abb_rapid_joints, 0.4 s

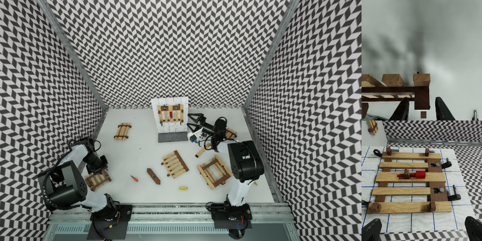R joints 9 105 50 63 -52 -87, 428 -102 230, 49 87 8, -9 -4 99, 92. L joints 26 87 52 -60 0 -12, 202 395 48, -8 -6 -99, 60 -80 0, 29. Camera -113 -59 887, 63 1 -77, 0 -100 -1
T_ROB_R: MoveAbsJ [9.0,105.5,50.5,63.4,-52.1,-86.9], vmax, fine, tool0;
T_ROB_R: g_MoveTo 91.6;
T_ROB_L: MoveAbsJ [25.5,87.4,52.4,-59.7,0.4,-12.1], vmax, fine, tool0;
T_ROB_L: g_MoveTo 28.8;

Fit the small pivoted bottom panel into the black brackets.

T_ROB_L: MoveAbsJ [25.5,87.4,52.4,-59.7,0.3,-12.1], vmax, fine, tool0;
T_ROB_L: g_MoveTo 0.0;
